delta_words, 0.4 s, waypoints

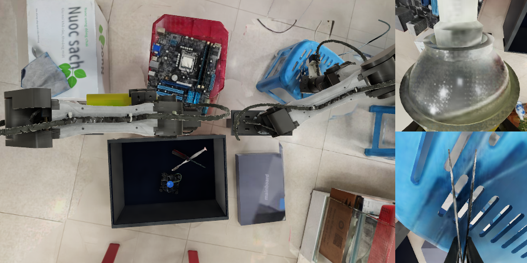R 552 1069 155, -1 100 5, 100 1 -3, 10. L -94 774 54, -38 89 26, -1 27 -96, 63. Camera 1354, 11 99 -3, 99 -11 0

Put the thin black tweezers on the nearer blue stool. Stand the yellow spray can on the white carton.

R right 5 down 1 away 6 tipaway 2 ccw 1 close 10 L left 68 down 3 away 113 tipaway 24 ccw 29 tipleft 1 close 41
